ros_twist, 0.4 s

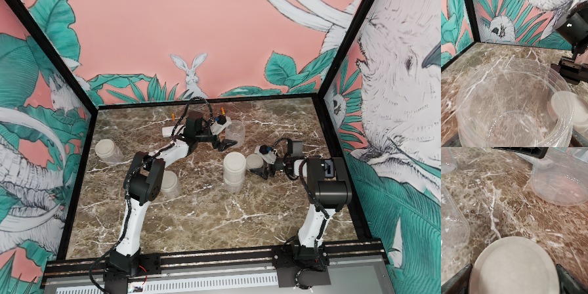R 375 -186 38, 34 83 -44, 92 -39 -2, 82. L 478 -94 108, 15 -95 -28, -98 -17 6, 84. Camera -82 -28 992, 49 -1 -87, -6 -100 -2

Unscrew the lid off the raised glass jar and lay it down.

right_twist: {linear: {x: 0.001, y: 0.002, z: 0.001}, angular: {x: 0.00, y: -0.01, z: 0.01}}
right_gripper: {position: 0.065}
left_twist: {linear: {x: -0.001, y: 0.000, z: -0.001}, angular: {x: 0.00, y: 0.00, z: 0.00}}
left_gripper: {position: 0.065}
